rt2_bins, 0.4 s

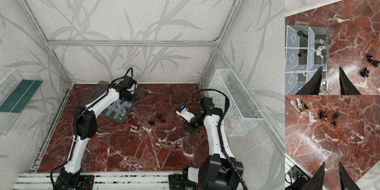R 258 -311 154, 27 27 -93, 69 -72 -1, 31. L 492 4 106, 40 -29 -87, -41 -90 11, 37. Camera -118 -62 888, 64 0 -77, 0 -100 0

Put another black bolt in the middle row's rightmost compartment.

0 128 128 128 128 128 128 170 101 103 128 124 132 136 151
